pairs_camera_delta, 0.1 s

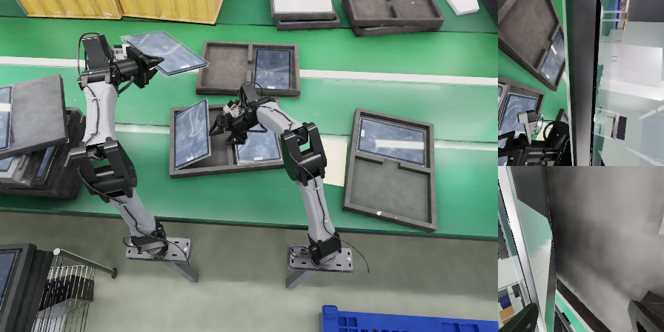R -107 -106 1062, -77 36 52, 63 30 72, 83. L -271 -317 887, 66 -43 61, 21 -68 -70, 9. Camera 963, 1 -47 -88

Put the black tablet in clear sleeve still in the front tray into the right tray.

R: position x=-15 y=+11 z=+1 rotation rx=-0.5 ry=+2.5 rz=-1.4 grip=+8 | L: rotation rx=+0.1 ry=+0.0 rz=+0.0 grip=-9
